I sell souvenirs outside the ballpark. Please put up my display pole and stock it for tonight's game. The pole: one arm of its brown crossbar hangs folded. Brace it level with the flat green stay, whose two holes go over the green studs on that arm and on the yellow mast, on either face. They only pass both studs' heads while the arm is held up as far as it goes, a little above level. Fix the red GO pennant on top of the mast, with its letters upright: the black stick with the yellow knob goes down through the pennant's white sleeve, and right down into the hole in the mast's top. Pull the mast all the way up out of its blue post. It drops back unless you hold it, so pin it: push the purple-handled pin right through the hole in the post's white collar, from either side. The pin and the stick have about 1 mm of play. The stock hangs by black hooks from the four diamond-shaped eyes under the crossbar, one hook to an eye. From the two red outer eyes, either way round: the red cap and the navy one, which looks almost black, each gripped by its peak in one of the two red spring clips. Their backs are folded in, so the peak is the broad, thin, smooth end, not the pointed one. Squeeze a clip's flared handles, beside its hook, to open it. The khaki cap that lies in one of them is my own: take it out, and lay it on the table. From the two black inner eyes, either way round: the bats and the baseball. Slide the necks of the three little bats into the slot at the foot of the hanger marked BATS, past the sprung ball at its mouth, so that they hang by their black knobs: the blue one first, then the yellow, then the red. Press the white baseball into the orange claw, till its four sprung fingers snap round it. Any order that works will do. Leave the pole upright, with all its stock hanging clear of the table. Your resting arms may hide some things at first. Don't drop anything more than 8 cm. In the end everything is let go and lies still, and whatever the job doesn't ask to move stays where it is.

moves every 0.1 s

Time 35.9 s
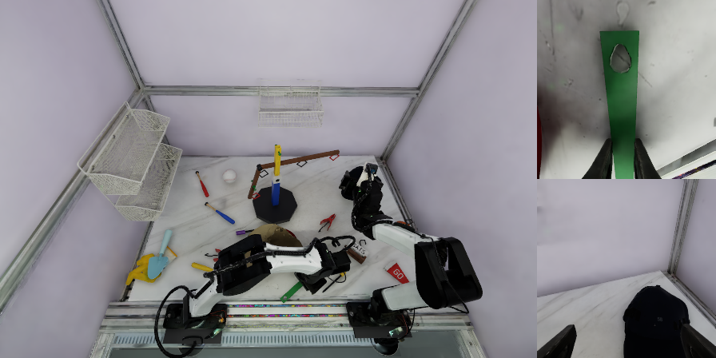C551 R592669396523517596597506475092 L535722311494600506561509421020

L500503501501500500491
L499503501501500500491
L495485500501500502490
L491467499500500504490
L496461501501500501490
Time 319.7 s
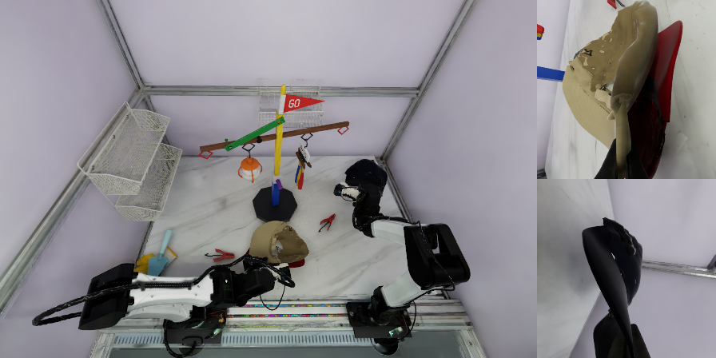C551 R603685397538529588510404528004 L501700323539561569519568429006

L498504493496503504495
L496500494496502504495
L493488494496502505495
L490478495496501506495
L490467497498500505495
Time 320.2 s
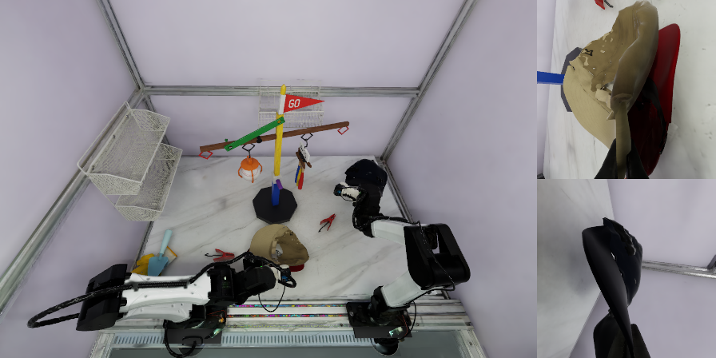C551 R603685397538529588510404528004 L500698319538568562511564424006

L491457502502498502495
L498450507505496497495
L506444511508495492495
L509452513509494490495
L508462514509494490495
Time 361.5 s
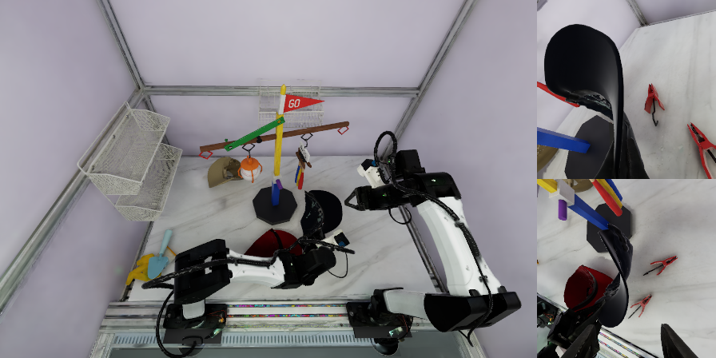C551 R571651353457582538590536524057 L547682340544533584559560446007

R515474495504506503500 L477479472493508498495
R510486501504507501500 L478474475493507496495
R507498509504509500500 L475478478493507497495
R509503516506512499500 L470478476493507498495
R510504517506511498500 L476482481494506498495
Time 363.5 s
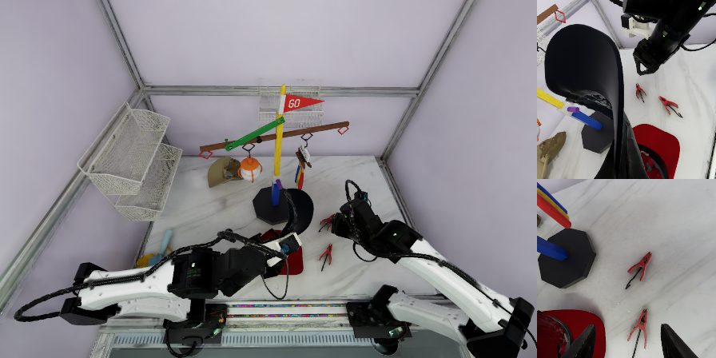C551 R565675345494577564596522483057 L513644316568538563548542423007

R507534483497516489500 L481484495500507499495
R509534482498518489500 L482489495501508500495
R507533480499518490500 L484496494501510502495
R502536476500518490500 L484503495501512503495
R507529483501516491500 L488504494501510503495
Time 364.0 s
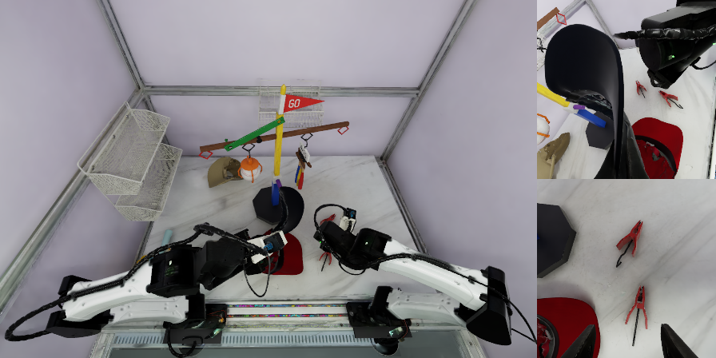C551 R560687336508581558595513470057 L505641316571538559542544420007

R506528485502517492500 L490509495502512503495
R503528485503517493500 L491511496504513504495
R497533480502517492500 L488514500505514504495
R503525486503514493500 L494508496504513502495
R510527498503511493500 L495508499507514502495
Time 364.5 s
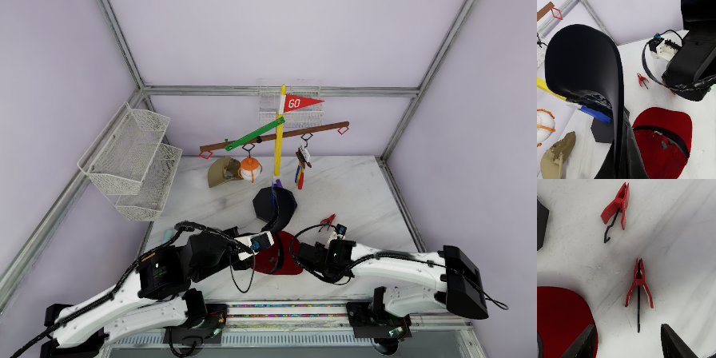C551 R555698328518583553589509456057 L498646319573540555533549419007

R514531506503507492500 L496510504510516502495
R514536508502504490500 L494511509512514501495
R511525506502501491500 L495512511514515501495
R507509505502499494500 L498512510515517502495
R505500503501498495500 L498515513516516503495
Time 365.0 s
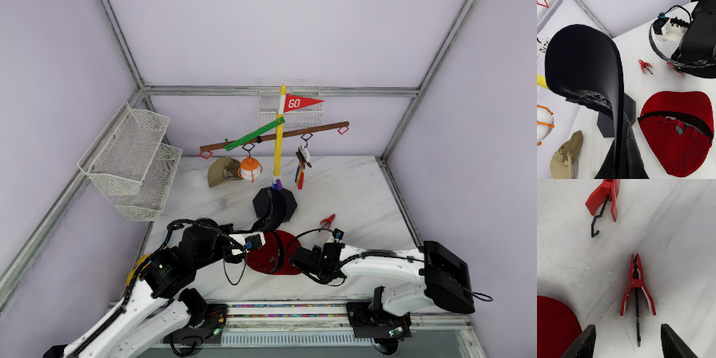C551 R555707329522583551588506452057 L492657328572544554524558422007

R508499502501498494500 L501508508515515501495
R508499502501498494500 L502508508515515502495
R508499502501499494500 L500510512515513503495
R508499502501499494500 L496516518515511505495
R508499502501499494500 L498514514512510504495
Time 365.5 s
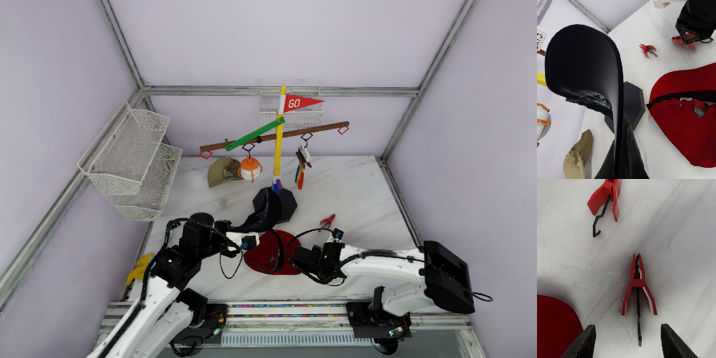C551 R555707329522583551588506453057 L487668335571545554513567427007

R509500501501499494500 L498513511510509504495
R509500502501499494500 L499509509508508502495
R508500502501499495500 L497510509507506502495
R507500502501500495500 L498510507505505501495
R505500502502500496500 L499507505504505500495
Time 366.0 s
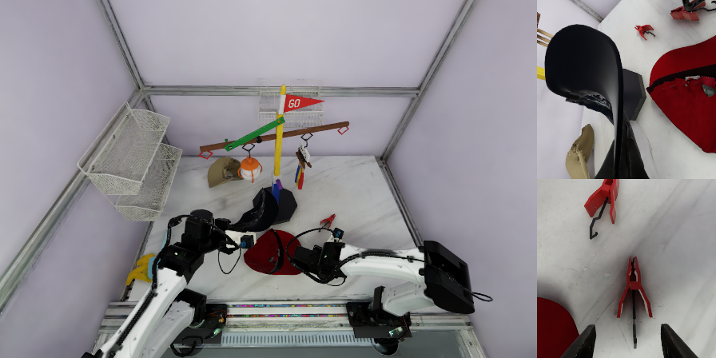C551 R557706329525582551588502453057 L483676341568549554506570429007

R503501501 L500503504504504499495
L501501503504504499495
L503500501504504498495
L503499501504504497495
L502499502504504497495
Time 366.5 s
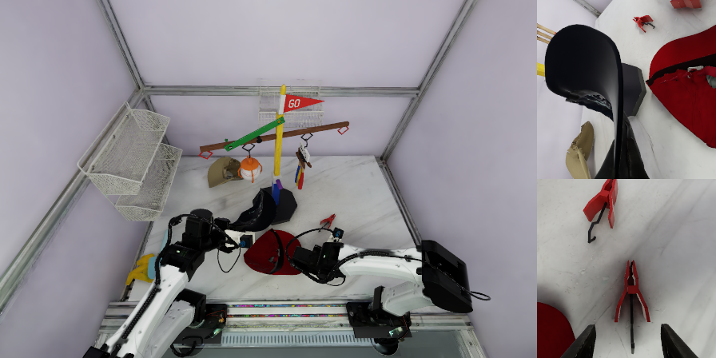C551 R557706330526581552589501454057 L482679343566551555505571430007

L501498503504504497495
L501498503504505496495
L503496501504505496495
L505495498503505496495
L507494496503506496495
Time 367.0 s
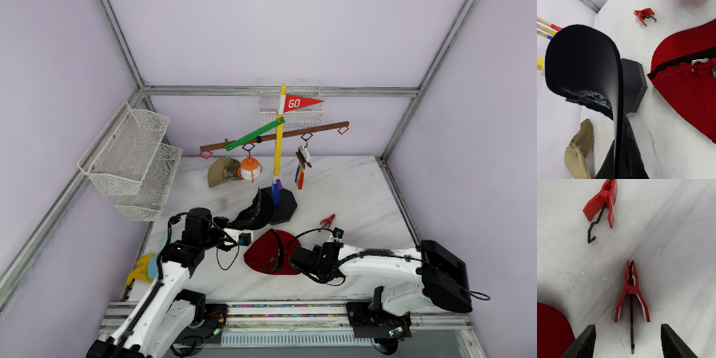C551 R557706330527581552588501453057 L480681345566551555505571429007

L507493496503505496495
L506494496503505496495
L506494496503505496495
L505495496502504497495
L503495498502503498495
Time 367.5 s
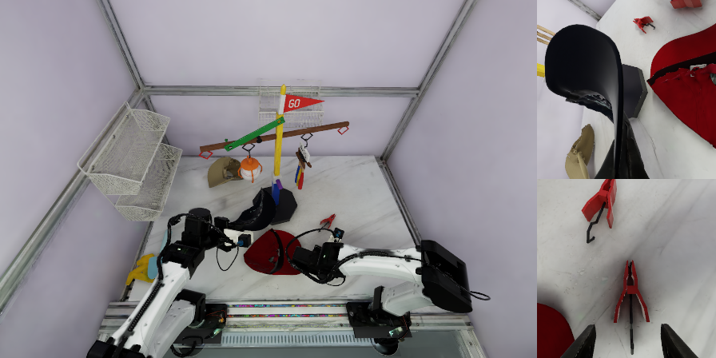C551 R558706330527581552588501453057 L482680344569548554504572431007

L502496499
hold
hold
hold
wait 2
R499514503500498502500
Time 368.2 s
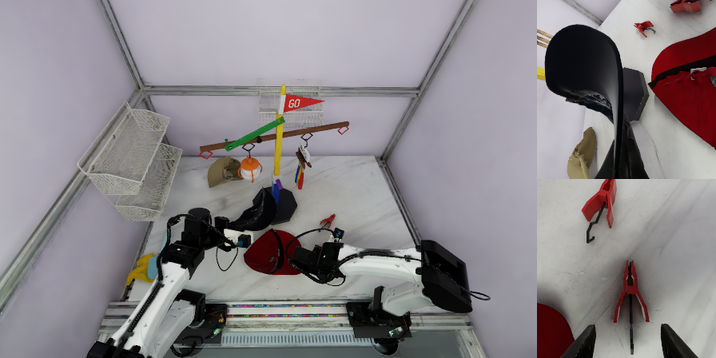C551 R558707330527581552588501453057 L482679344570547553504573431007

R498529507500496502500
R498526507500496502500
R496523510500497502500
R495518513501497503500
R500519513
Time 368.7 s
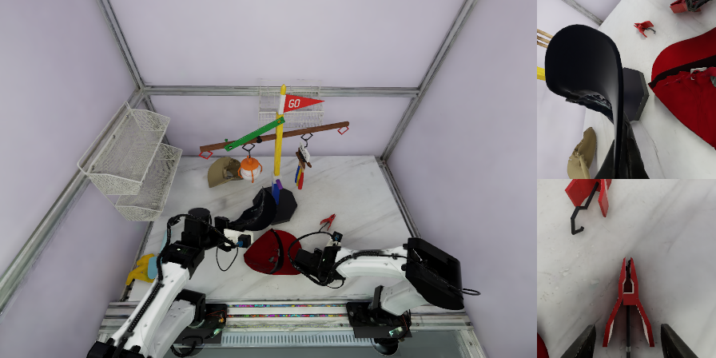C551 R560717331526581552589500455057 L482679344570547553504573431007

R503518512500498501500
R502512510500499501500
R500508508500499500500
R497502506500499501500
R496498504500500502500
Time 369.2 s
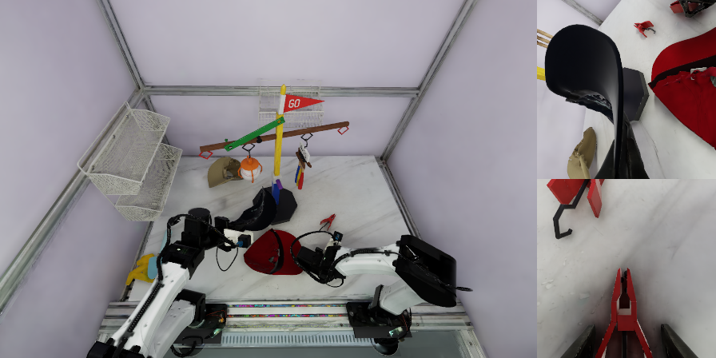C551 R562721334527581553589500454057 L482679344570547553504573431007

R497498503499500502491
R496498502499499502491
R496498502499499502482
R496498502499499502482
R496498502499499502482
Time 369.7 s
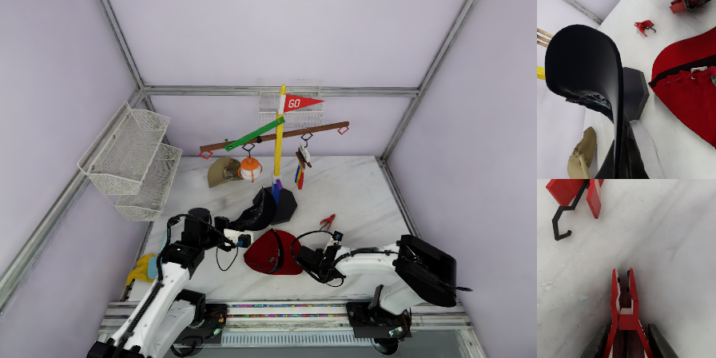C551 R562721334527581552589500454033 L482679344570547554504573431007

R496498502499499502482
R496498501499499502482
R495498501499499502486
R496499501500500502491
R496499501500500502491
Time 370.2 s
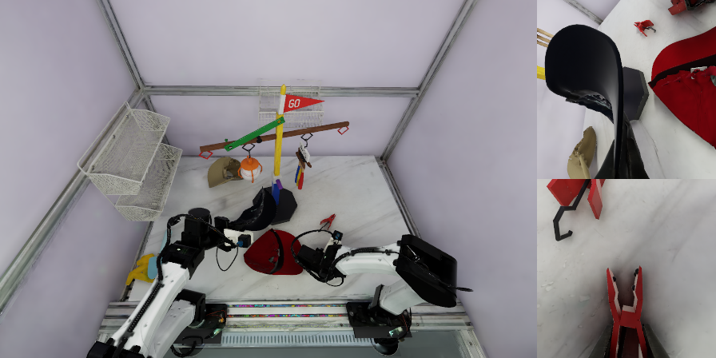C551 R562721334527581552589500454026 L482679344570547553504573431007

R498496500499500501491
R500493499499500499490
R503483498499500497490
R508474496499500495490
R505470498500500498490
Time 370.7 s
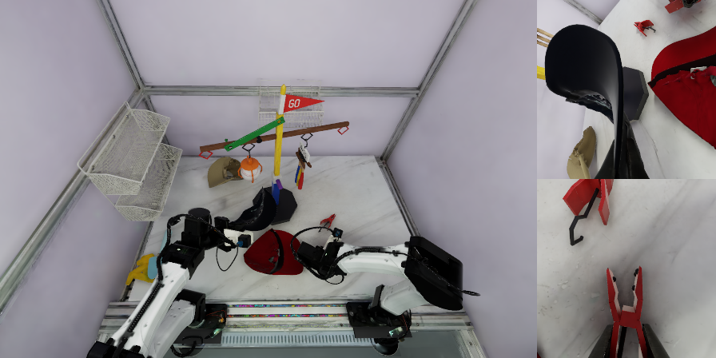C551 R560715335525582552589501455026 L482679344570547553504572431007

R502469500501501500490
R503481499
R505492498500500497490
R507499497499500496490
R507500497500500497490
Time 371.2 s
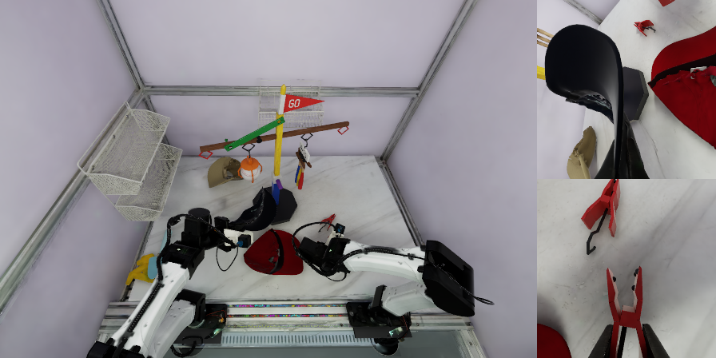C551 R560709335524582552589503455026 L482679344570547553504572431007

R506500498
R505500498
R505501499
R505501499
R504501500
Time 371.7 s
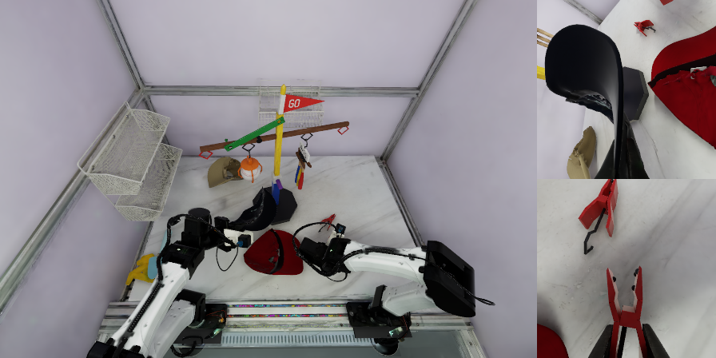C551 R560709334524582552589502455026 L482679344570547553504572431007

R503501500
R502500501
hold
hold
hold
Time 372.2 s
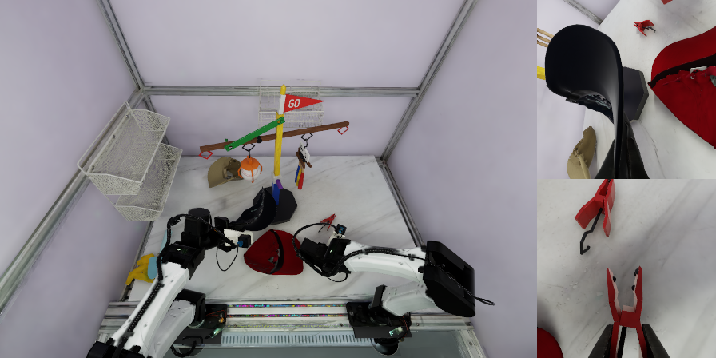C551 R561709334525582552589501455026 L482679344570547553504572431007

hold
hold
hold
hold
R490491494494496504490
R481482489487492508490
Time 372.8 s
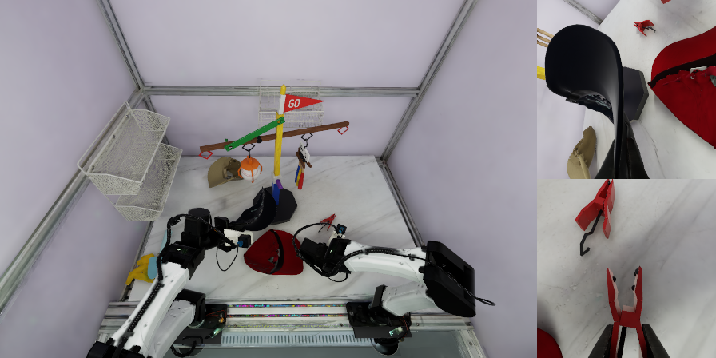C551 R561708334525582551589501455026 L482679344570547553504572431007

R472470487483489514490
R465464488481487519490
R466464486480485520490
R467467484479484520490
R465468483478483521490
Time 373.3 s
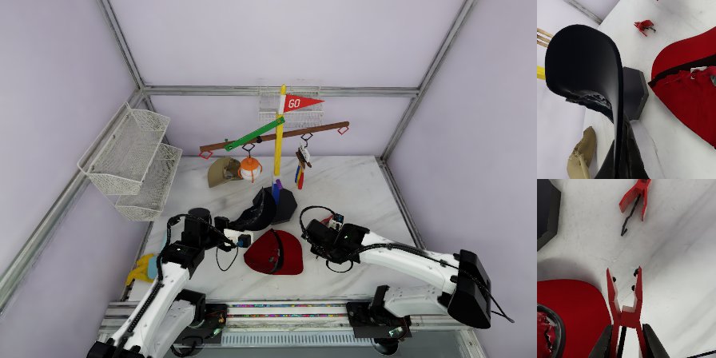C551 R551695333500592538592514465026 L482679344570547553504573431007

R463467483478483522490
R461464483478483524490
R460462482479483524490
R460461482480483524490
R460461482480483524490
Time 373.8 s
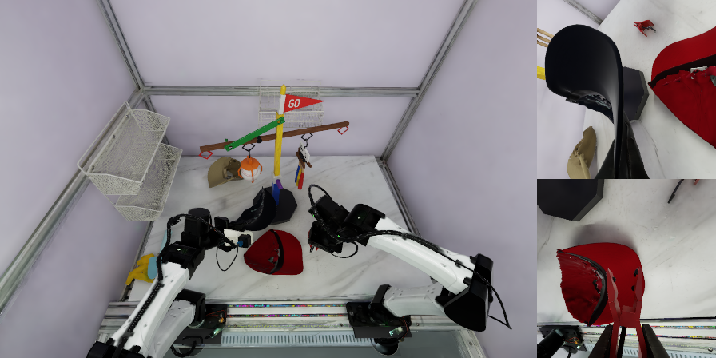C551 R540681331472594517591532472026 L482679344570547553504573431007

R460461483480484524490
R460459484481484525490
R461458485482484525490
R462456486483484525490
R462455488484485525490
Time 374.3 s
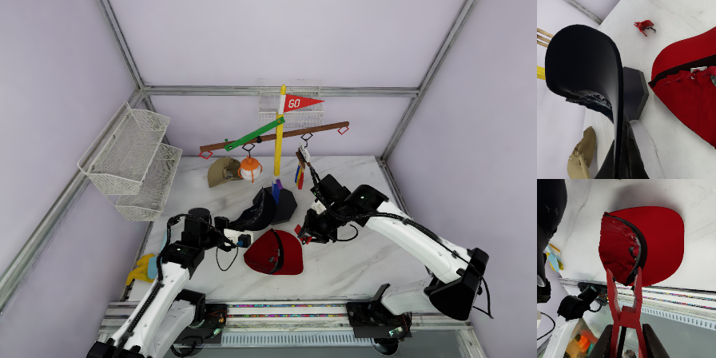C551 R529667329450586496584548475026 L482679344570547553504573431007

R463455490485486524490
R464460492486487523490
R466465494487487522490
R473476496490489517490
R479484498493492513490
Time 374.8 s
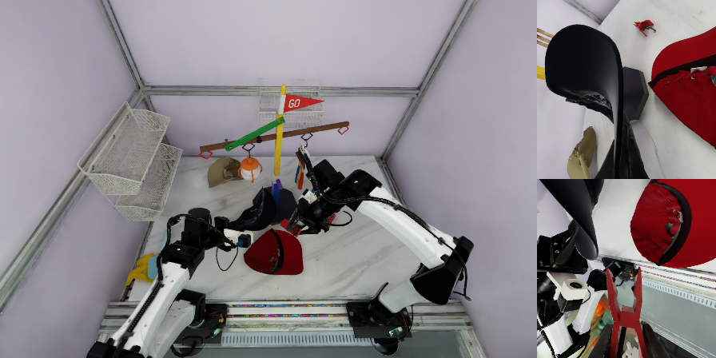C551 R519659329437575481577559476026 L482679344570547553504573431007

R483489499495494511490
R484490501497495510490
R484491504498495510490
R484491504499496510490
R485489504499496510490
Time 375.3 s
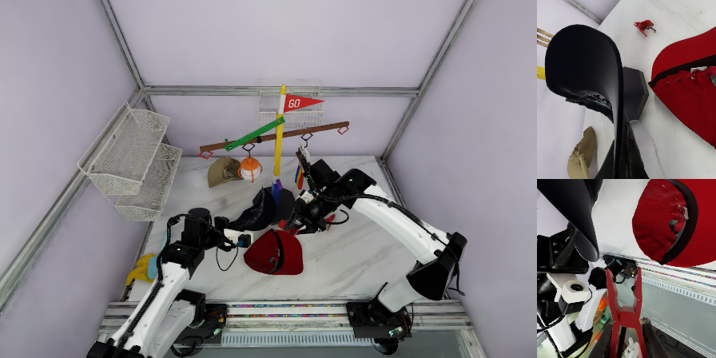C551 R518660330436574478577559475026 L482679344570547553504573431007

R487487502500496510490
R488488501499496509490
R488488501499496509490
R488488501499496509490
R489489500500496508490
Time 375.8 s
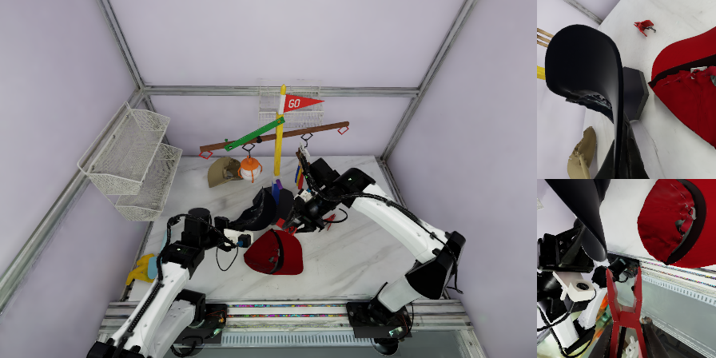C551 R516658331434571477575562475026 L482679344570547553504573431007

R492491499500497506490
R495494498500498504490
R498497499
R499499499
hold
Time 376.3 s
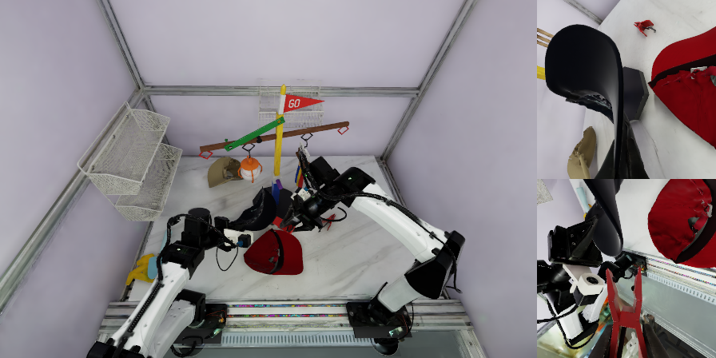C551 R514656330431568475572565477026 L482679344570547553504573431007

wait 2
R498503501501500500490
R496504503502500501490
R494505504503500502490
R496506504
R497509503
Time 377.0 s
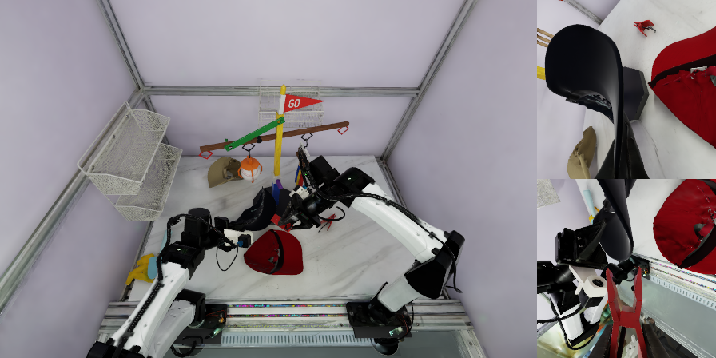C551 R513656332429566478570568479026 L482679344570547553504573431007

R497511503501501500490
R497512503
R497513503
R497512503
R497512503
